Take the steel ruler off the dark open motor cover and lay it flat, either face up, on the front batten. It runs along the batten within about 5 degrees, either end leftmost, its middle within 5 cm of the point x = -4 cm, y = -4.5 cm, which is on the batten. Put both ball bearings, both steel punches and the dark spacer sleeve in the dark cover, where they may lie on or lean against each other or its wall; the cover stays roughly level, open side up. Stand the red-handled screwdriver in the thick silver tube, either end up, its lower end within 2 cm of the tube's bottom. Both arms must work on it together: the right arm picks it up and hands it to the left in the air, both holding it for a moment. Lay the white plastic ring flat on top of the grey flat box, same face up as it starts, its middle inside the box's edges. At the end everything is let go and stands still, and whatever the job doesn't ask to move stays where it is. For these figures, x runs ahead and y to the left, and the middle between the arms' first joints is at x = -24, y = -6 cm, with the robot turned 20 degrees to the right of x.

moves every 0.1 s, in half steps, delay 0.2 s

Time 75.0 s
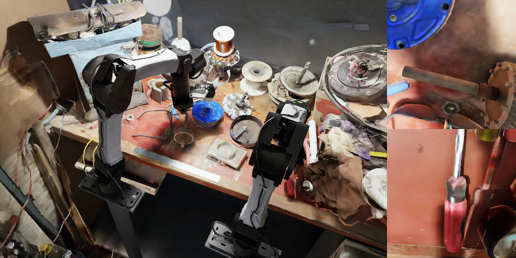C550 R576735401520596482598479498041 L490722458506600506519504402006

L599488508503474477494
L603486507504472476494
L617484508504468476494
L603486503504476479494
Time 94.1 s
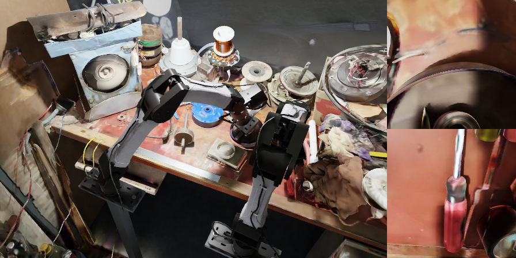C550 R576735401520596482598479498041 L547741457531590532567504426042

L531462486499510487500
L527436483499510487500
L522402479499508487500
L519368477499508487500
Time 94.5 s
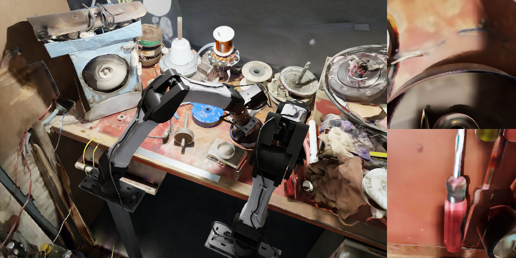C550 R576735401520596482598479498041 L547742457530590532566504425042

L503344477503504482500
L506356480504504479500
L487362480505498478500
L461402482507488481505
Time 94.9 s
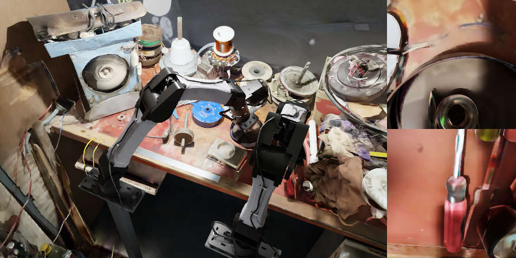C550 R576735401520596482598479498041 L545731456530590532566504425042

L435434481508480486505
L423448486512474486500
L463444497514480480500
L473440505517478473500
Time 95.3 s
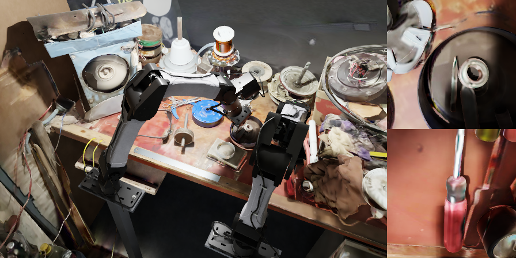C550 R576735401520596482598479498041 L533726452525590535571508430046

L470438509517476471500
L447444505518470472500
L469440507517476473500
L470440509520476471500
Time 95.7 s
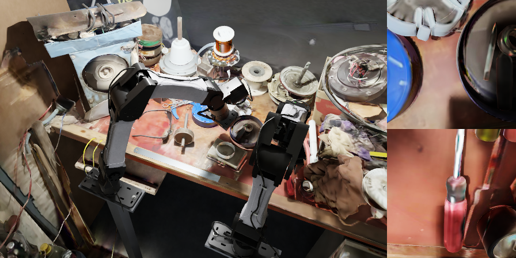C550 R576735401520596482598479498041 L523726452521589541577511437046

L465444512520474471500
L441454508519470474500
L466448509517478473500
L465448512518476472505
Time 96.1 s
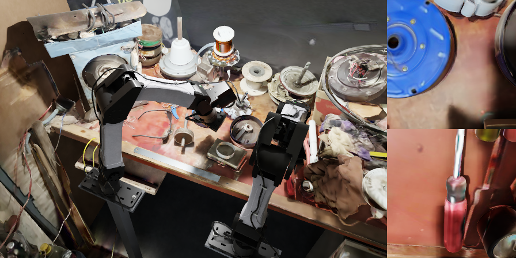C550 R576735401520596482598479498041 L511726450516585550585513449046

L457452514521472473505
L436458514520468476500
L456456515518474475500
L457456517519474474500
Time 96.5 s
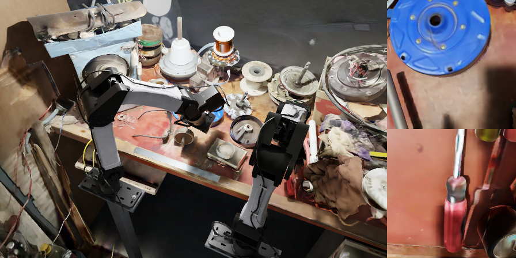C550 R576735401520596482598479498041 L502725450513582555589514457051

L450458514519472474500
L432464511520468476500
L453462512519474477500
L452464513520474479500
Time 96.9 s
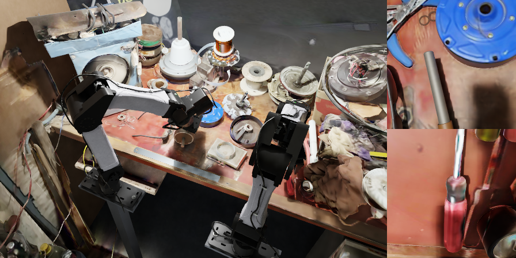C550 R576735401520596482598479498041 L491724450508579561594514469051

L445468513518472480500
L425472511518468480500
L448468511518474480500
L444470508517476482505
